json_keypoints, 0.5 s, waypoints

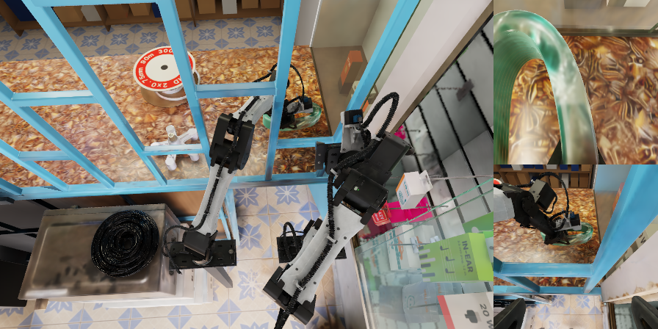R 191 -210 338, 84 1 -54, 2 -100 1, 94. L 447 -172 69, -1 -61 -79, -100 -1 2, 16. Camera -163 27 933, 46 -1 -89, -6 -100 -2
{"right": {"points": [90.3, -211.5, 402.5, 190.2, -153.1, 337.3, 192.6, -267.0, 338.4]}, "left": {"points": [447.9, -99.6, 164.7, 428.7, -172.7, 69.8, 464.7, -172.3, 69.0]}}

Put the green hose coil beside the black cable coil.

{"right": {"points": [90.3, -211.5, 402.6, 190.2, -152.9, 337.5, 192.7, -266.9, 338.6]}, "left": {"points": [398.7, -53.1, 240.2, 415.6, -115.9, 138.8, 432.6, -105.6, 137.2]}}
